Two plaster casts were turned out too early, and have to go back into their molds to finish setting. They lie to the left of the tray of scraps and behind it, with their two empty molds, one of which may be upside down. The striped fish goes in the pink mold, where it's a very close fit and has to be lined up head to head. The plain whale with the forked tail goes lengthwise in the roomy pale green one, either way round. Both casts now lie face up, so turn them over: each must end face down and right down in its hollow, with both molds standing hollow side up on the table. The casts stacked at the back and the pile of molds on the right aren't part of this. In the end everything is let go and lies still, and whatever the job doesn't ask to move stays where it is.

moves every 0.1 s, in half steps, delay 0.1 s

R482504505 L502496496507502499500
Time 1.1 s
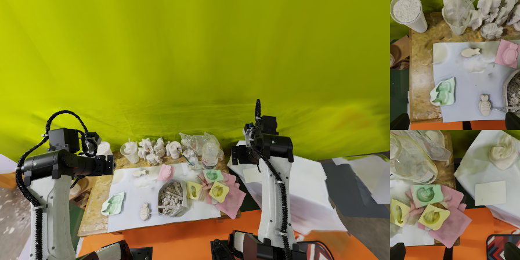C548 R550641339496591542600502505094 L411637329495588547600501508094

R465508511503500499500 L502492495515502496500
R435514517504500500500 L509484491526504492500
R420518522507502499500 L511468490540508489500
R402516529512504497500 L518454488554512487500
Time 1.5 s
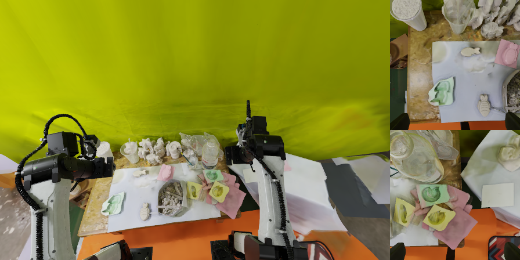C548 R542644341494591541600502509094 L410639327497587549600499509094

R392514535515508496500 L522448490561516486500
R379514540519512497500 L527444494568520484500
R375520550519514497500 L531438499575524483500
R372530557516516498500 L534434498577528484500
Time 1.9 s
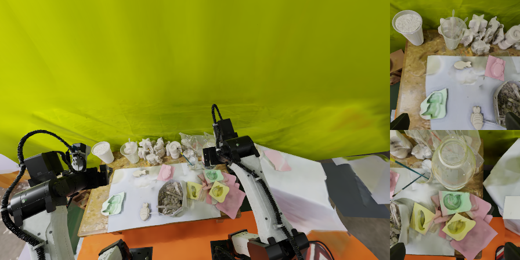C548 R522647344494589545599499515094 L411636322502572569599488508094

R369534558516518498500 L537428497581530486500
R367528559518516499500 L541424496580532487495
R364516560522516499500 L543424493579532489495
R360504563525514502500 L543426493572532490494
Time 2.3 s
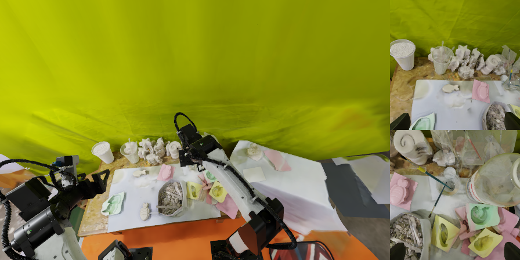C548 R498656349497589546599495516094 L412631319510544589597477500091

R360502563525512502500 L540430489565528492500
R359506560523512502500 L537434490554526496500
R358510557522510501500 L533442490545522498500
R363526542522508501500 L528450491533520499500
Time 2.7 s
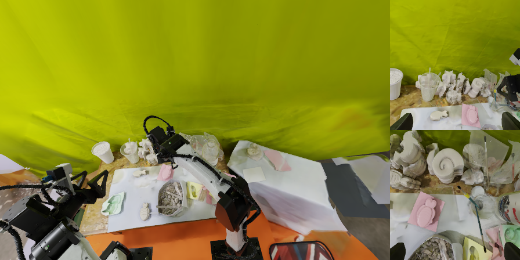C548 R474661357498585552599493515094 L414626317517516597596474487087

R370542527521508503500 L524458491527516499500
R385562508520506504500 L522464490522514501500
R390572501521506507500 L519472491517512501500
R400572497520506509500 L517474490514510504500
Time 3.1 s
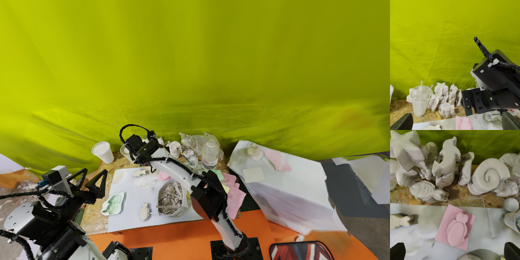C548 R452671359497582558598492516094 L416622317522504597594474479087

R406578495519506511500 L515478491512508503500
R415580495516506507500 L515482491509506504500
R423578496516506507500 L514488493507506503500
R431570498515506506500 L512488492505504504500
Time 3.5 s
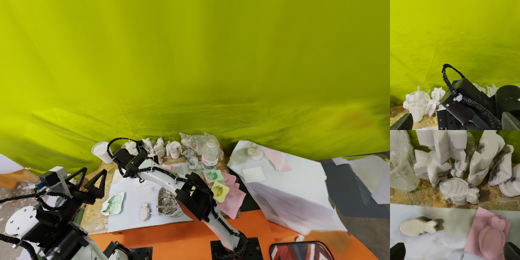C548 R437683356493578562598495517094 L416620317524500597594475476087

R435556499515506506500 L511492494
R443540501514506508500 L510494493
R446528502516506509500 L511494494
R455518504514506508500 L511494494
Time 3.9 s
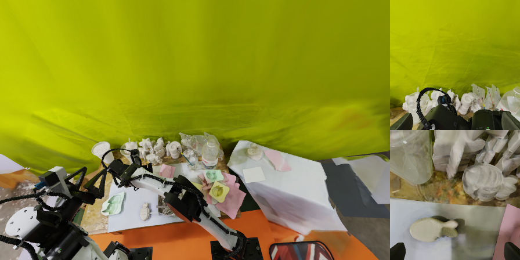C548 R429695354493576564598495517094 L417620317525500597594475476087

R458512505512504508500 L511494494
R471506507511504505500 L510494493
R484500506510504502500 L510494493
R490496507508506501500 L509494495
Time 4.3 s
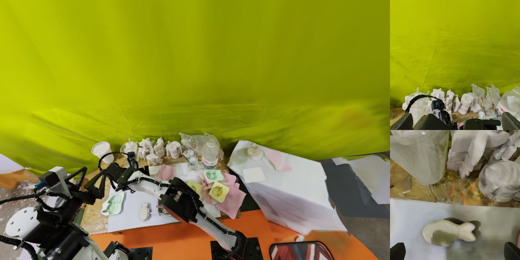C548 R424698354491574566599497517094 L417620316525499597594475476087

R491496505508506501500 L506496496
R491496505508504501500 L506496496
R494500504506504501500 L506496496
R495502502506504501500 L506496496
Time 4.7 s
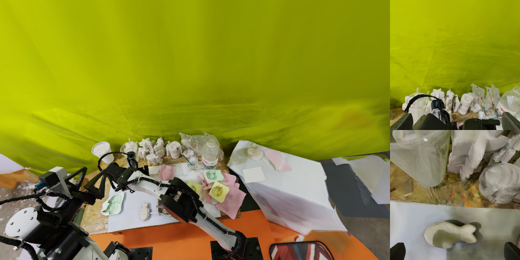C548 R424697354490573567599498516094 L417620316525499597594476475087

R495502502504504500500 L506496496
R495502502504504500500 L505496498
R495502502505504498500 L505498498
R495502502505504498500
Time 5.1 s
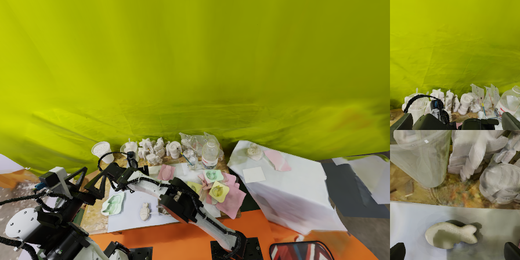C548 R423697355490573567599499516094 L418619316526499597594476475087

R495502502505504498500
R497504501505504498500
R497504501505504498500
R500506500
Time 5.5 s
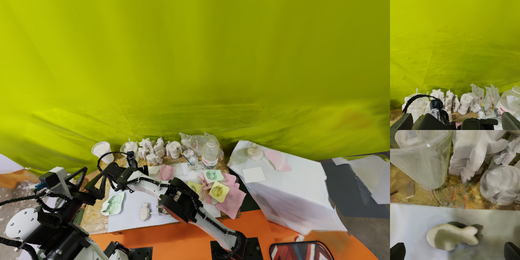C548 R423697355490573568599499516094 L418619316526499597594477475087

R500504500
R500504500
R500504500
R500504500
R500504500
R500504500
R500504500
R500504500
R500504500
R498506499
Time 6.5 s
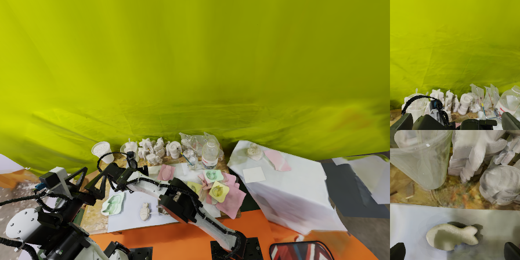C548 R423697355491572569599498515094 L418619316526499597594477475087

R498504499
hold
R499496502
R498496504500500500460
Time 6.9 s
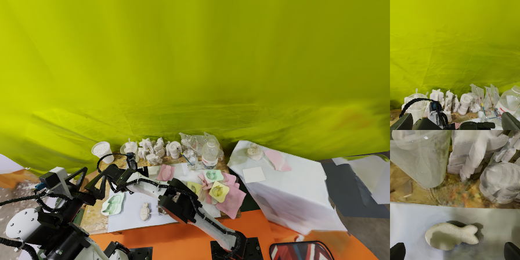C548 R423698354492572569599497515094 L418619316526499597594477475087

R498496504500500500460
R499496502500500500460
R502498501500500500460
R502498501500500500460
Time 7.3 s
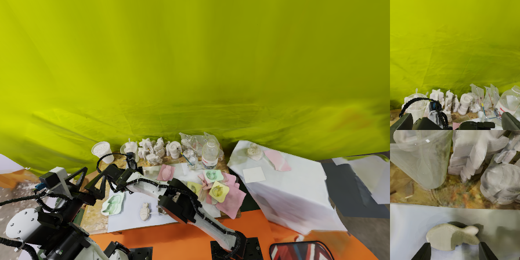C548 R423698355491572569599498515036 L418619316526499597594477475087

R502498501500500500474
R502498501500500500491
hold
hold
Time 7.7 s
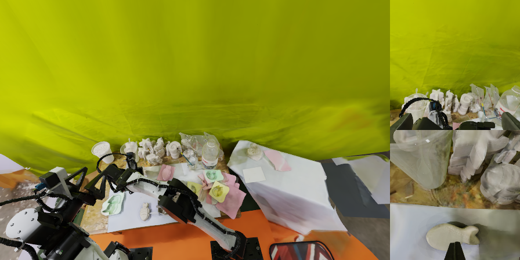C548 R423698355491572569599498515000 L418619316526499597594477475087

hold
R502478501
R502460501
R502426501
R502398501
R514388489491498509500
R531396474481494518500
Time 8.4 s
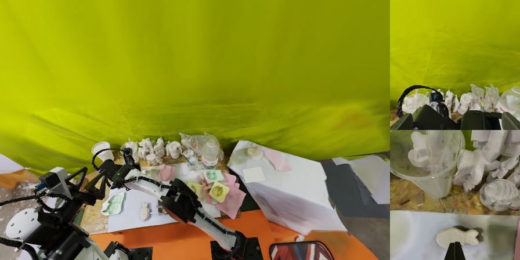C548 R421686356489570571599502514000 L418619316526499597594477475087

R551416455467490529500
R553404440460486550500
R549392445457486566500 L513512499500508500500
R533386451459488578500 L529526498500516500500
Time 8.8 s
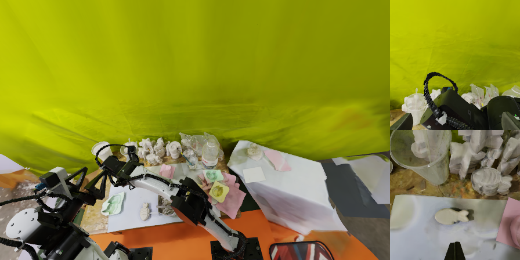C548 R429679348481578560598511517000 L418619316526499597594477475087

R518394449459486582500 L552546497500528500500
R513406440457482582500 L570558494500536500500
R513408436457480582500 L581562495502542501500
R511400435456480583500 L582562493501542503500
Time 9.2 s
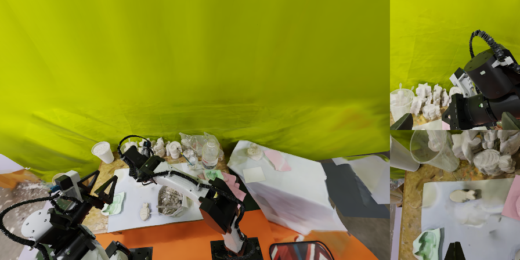C548 R437668342455578544589544512000 L426628315539499592589475462087

R513390436458478584500 L575556494503538503500
R514384434459478587500 L566550494505534504500
R515384432460476585500 L553542495505528504500
R517384431463476584500 L543534497505522504500
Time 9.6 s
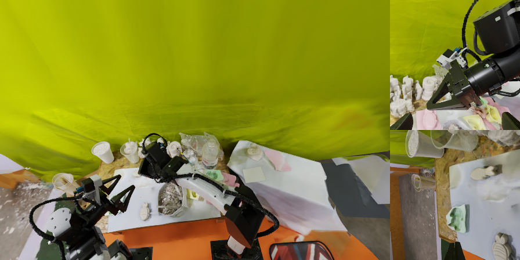C548 R444660335430566527569573501000 L439639314560499580577473442087

R515384432467476579500 L533522499506516505500
R518386434470476577500 L526520501506512505500
R518388436475476572500 L512510503505504504500
R520392441477476566500 L502500505505498504500
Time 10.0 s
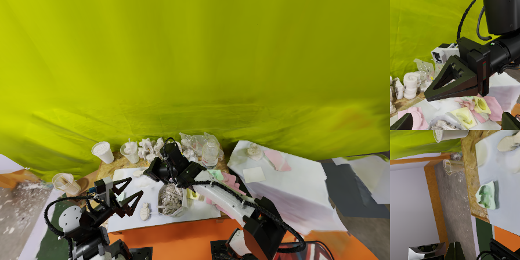C548 R448652328412545515543589486000 L445644313570499571569473432087

R520396445482478560500 L497496507505494504500
R523402449486478555500 L495496506505494504500
R521410452489480550500 L495496506505494504500
R521416457494482543500 L496496505505494504500
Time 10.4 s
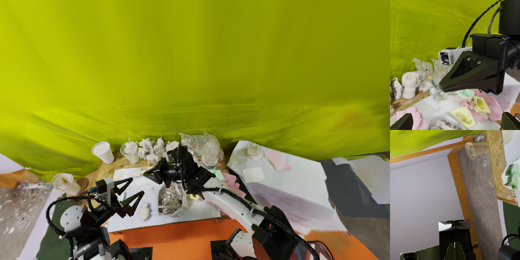C548 R450645323404525508523594475000 L446645313571499571568474432087

R520424461496482538500 L496496505505496504500
R521432463501484533500 L496496505505496502500
R518442469504486526500 L495496506504496502500
R517450472509486519500 L495498506
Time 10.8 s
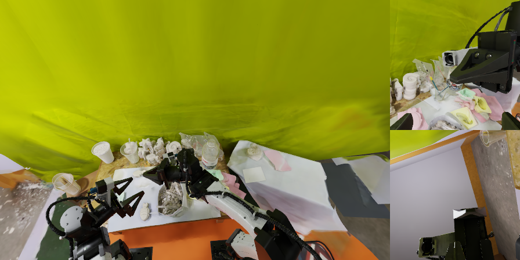C548 R451641321401514505512594468000 L446644313570499571569475432087

R515454476511488516500 L496496505
R515458476511488514500 L496498505
R515462476510488513500 L496498505
R515462476510488511500 L496498505
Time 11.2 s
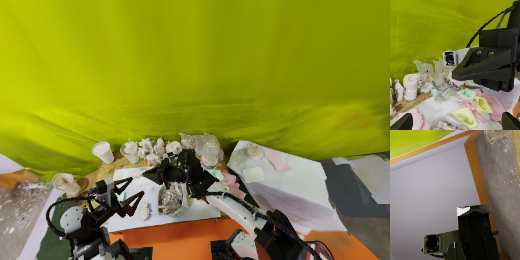C548 R451639320401511504509594468000 L446644313570499571569476431087

R515462476510488511500 L496498505
R515464476510488511500 L496498505
R515464476510488511500 L496498505
R516464479510490511500 L496498505
R516464479510490511500 L496498505
R516464479510490511500 L498498504
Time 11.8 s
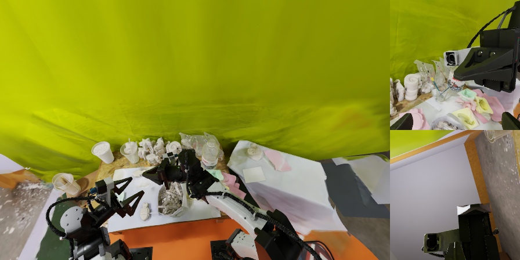C548 R451639320401511504509594468000 L446644313570499572569476432087

R516464479510490511500
R516464479512490512500
R513468480510490511500
R507482484508492508500
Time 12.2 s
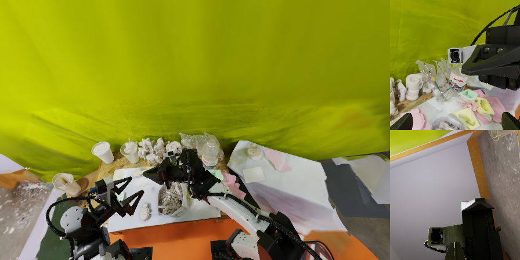C548 R453636319400508503507595470000 L445644314569499572570476433087

R503494488503492503500
R502498490502494501500
R501496492
R503496493
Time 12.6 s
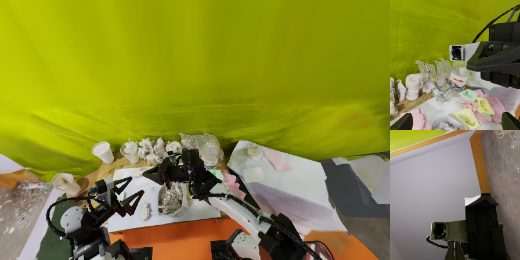C548 R453635318400506501506596472000 L445644314569499572570476433087

R503496493
R503496493
R503496493
R503496493
R502496495
R502496495
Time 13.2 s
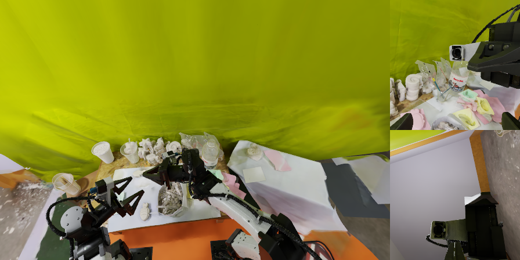C548 R453635318400506500506596472000 L445644314569499572570476433087

R502498496
hold
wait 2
R496510505505502494500 L488486501500494500500
R491520511510502487500 L479472504500488500500
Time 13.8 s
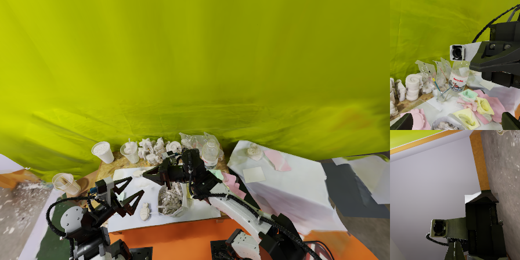C548 R453635318400506499506596472000 L445644314569499572570476433087

R480536520517504477500 L463450505500480500500
R471546531521508468500 L450440509496474498500
R461564544528510458500 L443438510494472495500
R455588552531514446500 L444442508492474494500
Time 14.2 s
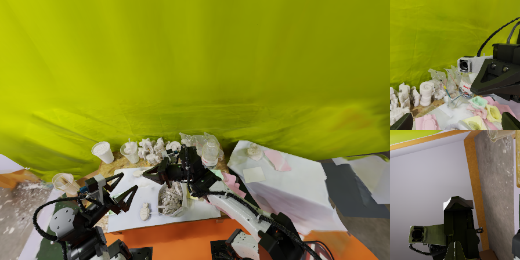C548 R452637320401514501513597480000 L440634315560497580578481441087

R452608553535516437514 L449450506491476491500
R453616556537518431506 L454456506491480491500
R456620559541518428513 L463466503492484492500
R461620564541518426508 L467470505492486492500
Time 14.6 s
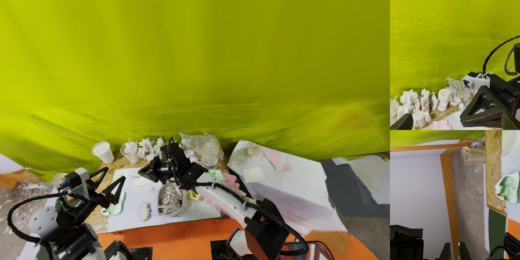C548 R444648326408537510537593494009 L431624316547497588586481453087

R464620565544518425522 L472478503492488492500
R467618564544518425515 L477482503492490492500
R470616563545518424522 L482494501494492493500
R472612564547518424515 L488504501494496493500
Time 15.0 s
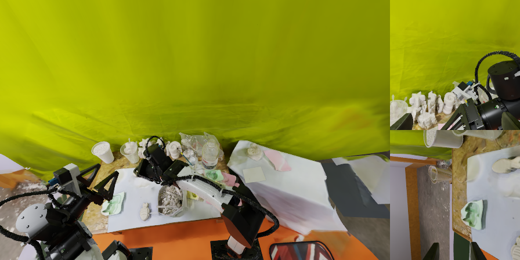C548 R436663334424560524563577507033 L428618316542498591589480458087

R475608561546518426523 L491508500495496496500
R479606561544518425515 L493508501495498496500
R486600557542518429522 L493508501495498496500
R489592554541516433515 L493506501495498496500
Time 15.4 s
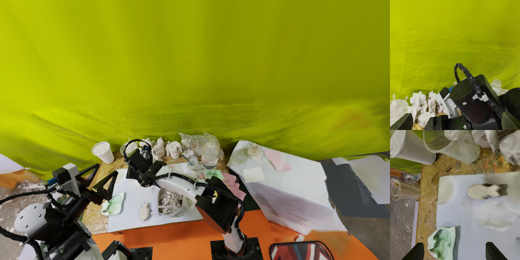C548 R429676342446573541583553516062 L427618317542498591589479459087

R497586547537516436523 L494506499
R497578542534514438515 L494504499
R499572537531514444514 L494504499
R502570529528512447507 L496504500
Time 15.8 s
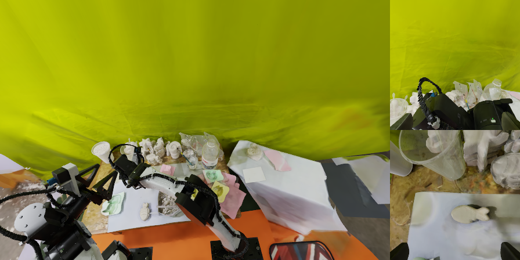C548 R424686350465575556594530518089 L427618317541498591589478459087

R507564523525510450500 L496504500
R509560519521510452500 L494504499
R511554514519508458500 L496504500
R514550508517508462500 L496504500
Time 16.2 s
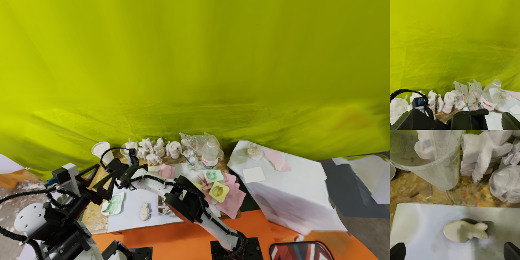C548 R421692354478573564598515517094 L427618317541498591589477459087

R517544501513506466500 L496504500
R517536497509504471500 L496504500
R518532495507502475500 L496504500
R516530494505502478500 L496504500
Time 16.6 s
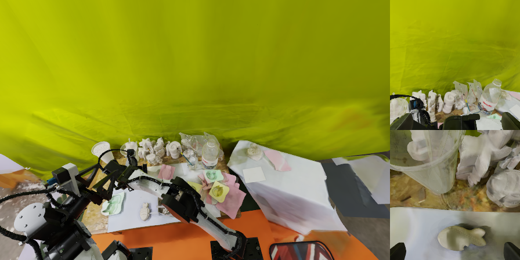C548 R421693355484572567599508515094 L427619317541498591589477460087

R514532493505502478500 L496504500
R514532493505502478500
R514532493505502478500
R514532493504502480500
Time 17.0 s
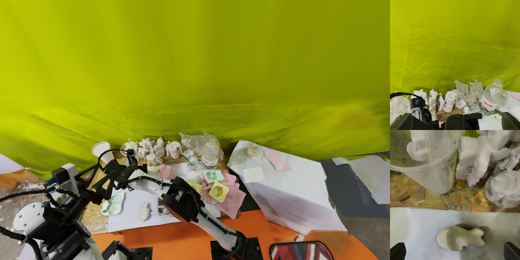C548 R421693355484572567599507516094 L426619317540499592589476461087

R513532495504502480500
R513532495504504480500
R514532493504504480500
R513532495504504480500
R514534493504502480500
R511534494504502480500
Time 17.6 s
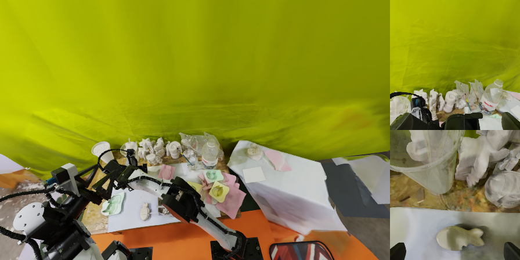C548 R421693355484572567599507516094 L426619317540499592589476461087

R513534495504502480500
R513534495504504480500
R511534494504502480500
R511534494504502480500
R511534494504504480500
R511534494504504480500
R513536495504504480500
R514538493504502480500
R514538493504502480500
R514538493504504480500
R514538493504504480500
R512552492506504481500
R510568493509504480500
R512588492511504476500
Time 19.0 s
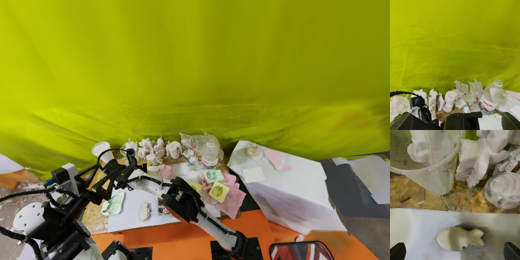C548 R421693356485572568599507515094 L426619317540499591589476461087

R514608489510502472500
R516614489509502471500
R516608494508502473500
R513590501510502478500
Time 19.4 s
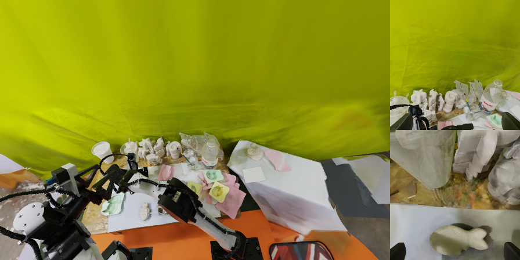C548 R421702355488572569599502515094 L426619317540499591589476461087

R513580506509504480500
R515572506508504482500
R515568506508504482500
R509538509504502491500
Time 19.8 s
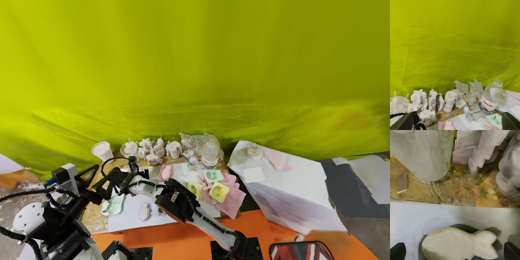C548 R421708356489571569599500516094 L426619317540499591589476461087

R505510509501500498500
R505508504
R507510503
R510510502501502494500
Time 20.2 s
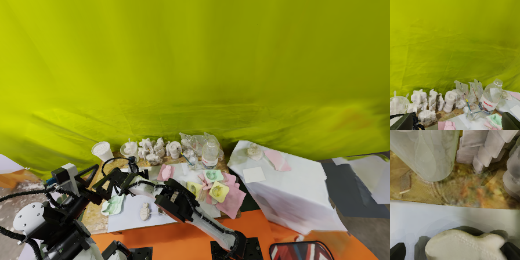C548 R420709356487571569599502516094 L426619317540499591589476461087

R511510500501502494500
R511510500501502492500
R511510500501502492500
R511510500501502492500
R510508502501502492500
R511510500501502492500
R510508502501502492500
R510508502501502492500
R510508502501502492500
R511508500501502492500
R510508502501502492500
R511508500501502492500
R510508502501502492500
R510508502501502492500
R510508502501502492500
R511508500501502492500
R510508502501502492500
R510508502501502494500
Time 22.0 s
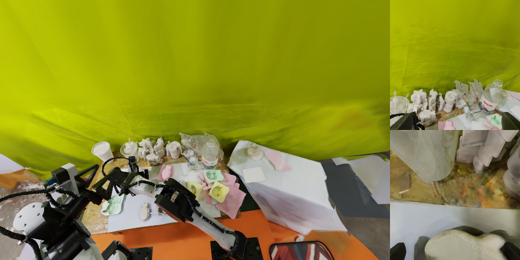C548 R420709356487572569599502517094 L426619317540499591589476461087

R508508501502502495500
R508508501502502495500
R510508502502502495500
R508508501502502495500
R510508502502502495494
R508508501502502495494
R508508501502502495488
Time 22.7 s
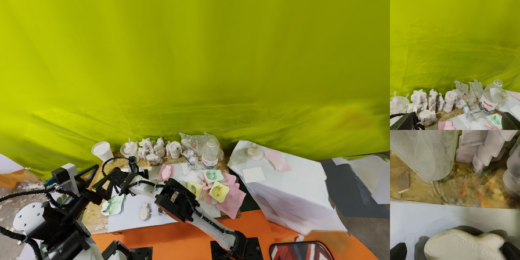C548 R420709356487572569599502517090 L426619317540499591589476461087

R510508502502502495488
R510508502502502495488
R508508501502502495488
R508508501502502495488
